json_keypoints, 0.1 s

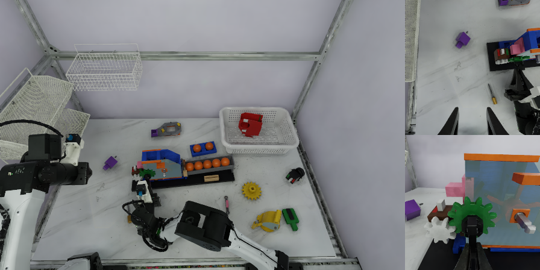R 313 164 73, 99 11 -2, 11 -99 5, 7. L 251 326 269, 52 0 -85, 0 -100 1, 31. Camera -120 -41 891, 65 -2 -76, -2 -100 1
{"right": {"points": [193.8, 151.1, 75.3, 311.6, 177.3, 72.4, 314.5, 150.3, 73.7]}, "left": {"points": [188.3, 326.0, 371.2, 251.1, 300.1, 269.0, 250.9, 350.9, 268.7]}}

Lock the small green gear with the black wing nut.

{"right": {"points": [192.9, 152.3, 76.0, 311.0, 175.5, 74.6, 313.2, 155.6, 73.6]}, "left": {"points": [188.3, 326.0, 371.2, 251.2, 300.4, 269.1, 251.0, 350.9, 268.8]}}
